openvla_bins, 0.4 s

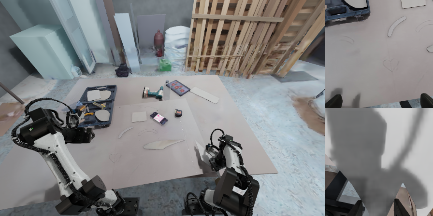R 324 365 750, -1 75 66, 94 -23 27, 39. L -390 136 604, 0 24 97, 100 1 0, 94. Camera 872, 0 -68 -74

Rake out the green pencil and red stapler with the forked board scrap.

157 154 112 127 138 139 0 128 128 128 128 128 128 255
